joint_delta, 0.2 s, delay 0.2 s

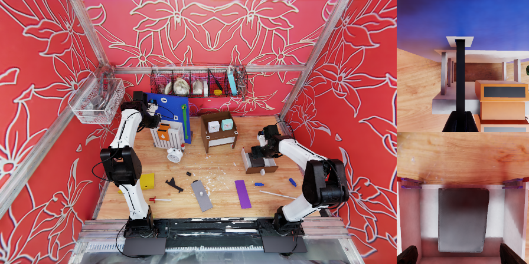R joints 4 90 60 -40 -1 0, 345 -285 90, 34 2 -94, 5 -100 0, 86. L joints 2 109 110 -64 7 13, 458 306 229, 46 -10 -88, -21 -98 0, 8. Camera -153 63 862, 66 0 -75, -1 -100 -1

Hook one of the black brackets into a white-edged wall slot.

R548509510504505503501 L502498500492502503517
